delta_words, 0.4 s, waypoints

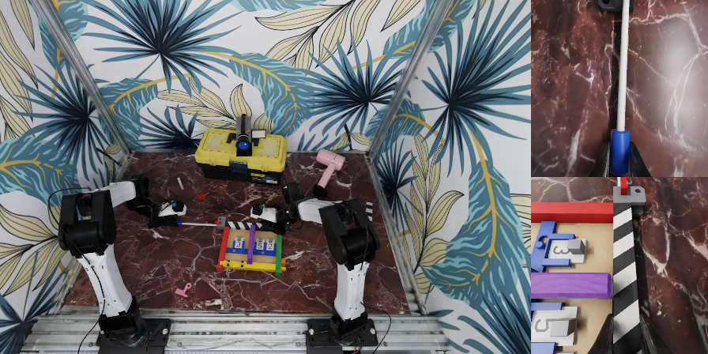R 3 871 452, -70 71 5, 5 -2 100, 22. L -325 877 467, 57 82 0, 0 0 -100, 17. Camera 898, 1 79 62, 100 -2 0

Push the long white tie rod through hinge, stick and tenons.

R left 2 up 2 near 3 tipaway 0 close 12 L right 26 up 3 near 4 cw 1 close 5
